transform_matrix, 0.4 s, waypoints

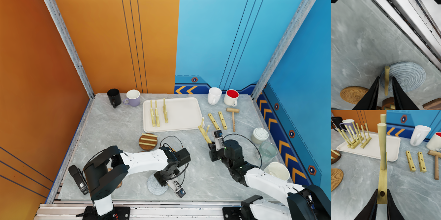R 307 -186 89, 81 29 -51, 34 -94 1, 18. L 149 44 24, 0 1 -100, -62 78 0, 28. Camera -129 51 874, 65 0 -76, 0 -100 0
right matrix: 0.480 0.343 0.808 0.307 0.181 -0.939 0.291 -0.186 0.858 0.006 -0.513 0.089; gripper: 0.018
left matrix: -0.783 -0.622 0.004 0.149 -0.622 0.783 0.008 0.044 -0.008 0.004 -1.000 0.024; gripper: 0.028

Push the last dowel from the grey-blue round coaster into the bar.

right matrix: 0.480 0.343 0.808 0.307 0.181 -0.939 0.292 -0.186 0.859 0.006 -0.512 0.089; gripper: 0.000
left matrix: -0.784 -0.621 0.010 0.148 -0.620 0.784 0.017 0.047 -0.018 0.007 -1.000 0.019
